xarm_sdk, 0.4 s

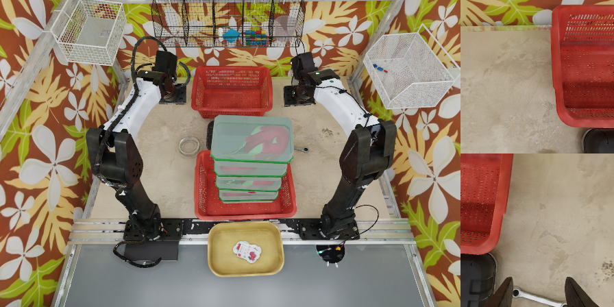R 441 -201 186, 51 1 -86, 6 -100 2, 47. L 442 235 202, 54 0 -84, -2 -100 -2, 47. Camera -185 27 887, 49 1 -87, 0 -100 -1
right.set_servo_cartesian([440.6, -201.1, 185.9, 178.7, -30.7, 4.0])
right.set_gripper_position(428)
left.set_servo_cartesian([442.3, 235.2, 202.0, -178.7, -32.9, -2.1])
left.set_gripper_position(427)

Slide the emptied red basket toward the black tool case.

right.set_servo_cartesian([439.1, -218.7, 208.3, 180.4, -33.7, 1.0])
right.set_gripper_position(439)
left.set_servo_cartesian([438.0, 246.9, 212.9, -180.4, -34.1, 0.8])
left.set_gripper_position(435)
